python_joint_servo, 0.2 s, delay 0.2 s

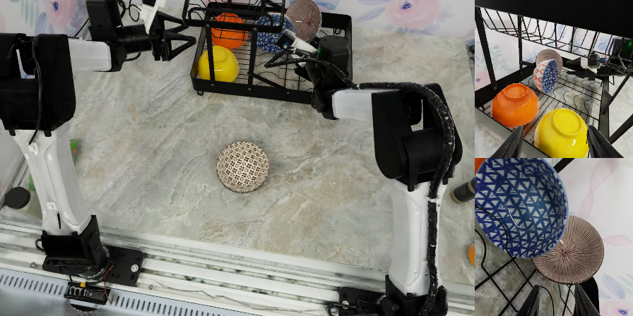R joints 21 137 86 36 6 -54, 609 -88 80, 93 25 -28, 37 -49 79, 36. L joints 8 128 81 26 69 11, 533 213 145, 45 -88 -13, -87 -47 16, 63. Camera -39 -8 718, 42 7 -91, 16 -99 0
right.servo_j([0.365, 2.398, 1.505, 0.624, 0.104, -0.943])
right.gripper.move(0.036)
left.servo_j([0.135, 2.226, 1.406, 0.458, 1.203, 0.187])
left.gripper.move(0.063)

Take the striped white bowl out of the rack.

right.servo_j([0.388, 2.333, 1.535, 0.533, 0.336, -0.567])
left.gripper.move(0.064)
